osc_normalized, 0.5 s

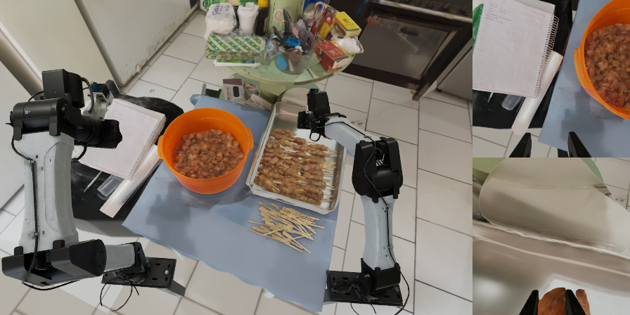R 600 -204 53, 69 0 -73, 1 -100 1, 25. L 277 389 307, 48 2 -88, 1 -100 -2, 34. Camera -105 41 853, 53 3 -85, 7 -100 1

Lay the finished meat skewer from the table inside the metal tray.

[0.001, 0.001, -0.040, -0.003, 0.009, 0.001, 0.58, 0.000, 0.000, 0.000, 0.000, 0.000, 0.000, 0.30]
